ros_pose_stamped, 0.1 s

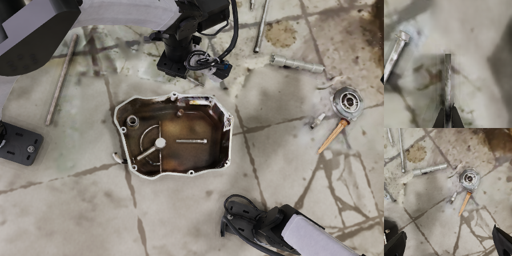R 274 -359 311, 45 -1 -89, -1 -100 0, 92. L 278 -15 17, -9 -26 -96, -99 8 7, 6. Camera 2 0 698, 23 -11 -97, 31 -93 18
right_pose: {position: {x: 0.2739, y: -0.3588, z: 0.3105}, orientation: {x: 0.973, y: -0.004, z: 0.231, w: 0.002}}
right_gripper: {position: 0.0918}
left_pose: {position: {x: 0.2784, y: -0.0154, z: 0.0169}, orientation: {x: 0.674, y: -0.726, z: 0.063, w: 0.124}}
left_gripper: {position: 0.0057}

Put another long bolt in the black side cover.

right_pose: {position: {x: 0.2739, y: -0.3587, z: 0.3107}, orientation: {x: 0.973, y: -0.004, z: 0.232, w: 0.002}}
left_pose: {position: {x: 0.2703, y: -0.0315, z: 0.0950}, orientation: {x: 0.700, y: -0.694, z: 0.119, w: 0.120}}
left_gripper: {position: 0.0000}
